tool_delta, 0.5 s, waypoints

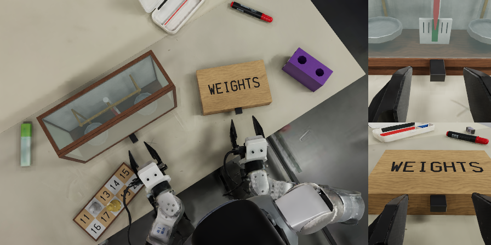R 150 883 160, -17 16 97, 98 0 18, 49. L -114 894 92, -51 20 84, 85 0 52, 40. Camera 952, 0 98 18, 100 0 0

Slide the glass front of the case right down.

R500500500500500500501 L511502488500500500501
